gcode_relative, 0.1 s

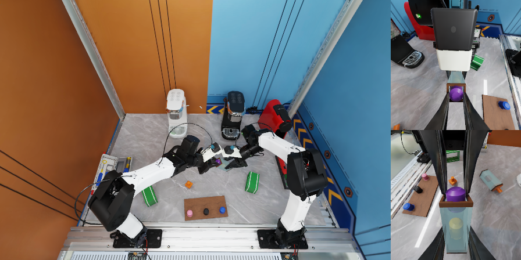R 299 -85 117, -20 76 -62, 97 25 -1, 36. L 285 -30 164, 23 -81 -54, -96 -26 -1, 24. Camera -123 59 877, 64 1 -76, 1 -100 0

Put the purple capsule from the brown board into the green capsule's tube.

T1 G91 G1 X0.0 Y-0.3 Z-0.3 A0.0 B0.0 C0.0 S0.0
T2 G91 G1 X0.6 Y0.0 Z0.0 A0.0 B0.0 C0.0 S0.0
